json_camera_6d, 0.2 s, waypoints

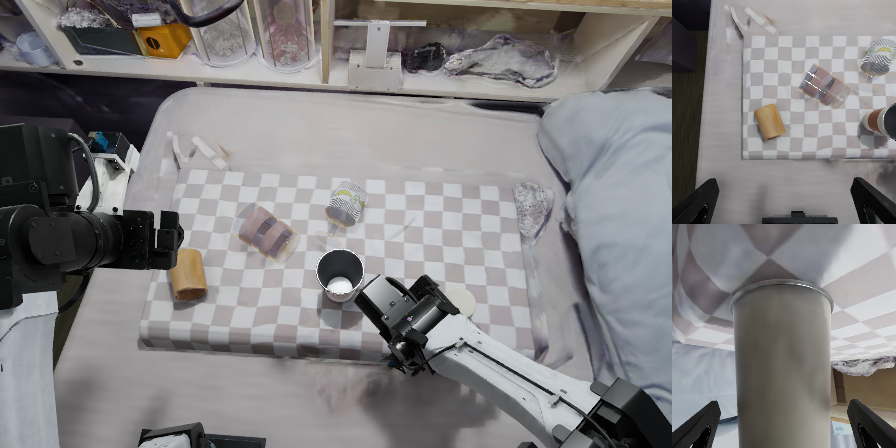R 205 148 746, 55 -10 83, -62 -71 33, 94. L -252 13 554, 3 -3 100, 100 6 -3, 95. Camera 816, 0 -44 -90
{"right": {"position": [0.205, 0.148, 0.746], "rotation": [-0.551, 0.700, 0.455, -0.624, -0.707, 0.332], "gripper": 0.094}, "left": {"position": [-0.252, 0.013, 0.554], "rotation": [0.059, -0.998, -0.029, 0.998, 0.060, -0.027], "gripper": 0.095}}

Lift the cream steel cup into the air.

{"right": {"position": [0.211, 0.150, 0.759], "rotation": [-0.540, 0.705, 0.460, -0.625, -0.702, 0.342], "gripper": 0.090}, "left": {"position": [-0.252, 0.013, 0.554], "rotation": [0.059, -0.998, -0.029, 0.998, 0.060, -0.027], "gripper": 0.095}}
